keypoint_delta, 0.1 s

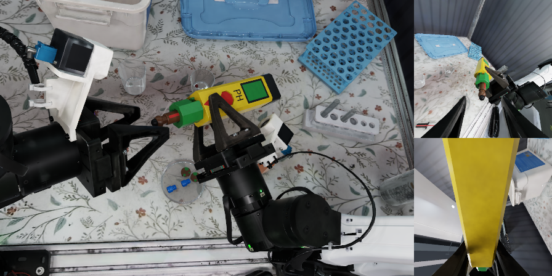R 51 421 199, -43 -20 88, -41 91 1, 35. L -31 381 154, 81 35 48, 59 -51 -63, 57. Camera 694, 11 93 35, 99 -11 0

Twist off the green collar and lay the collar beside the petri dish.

R500501500482532499511468498 L500505500504498496499503501
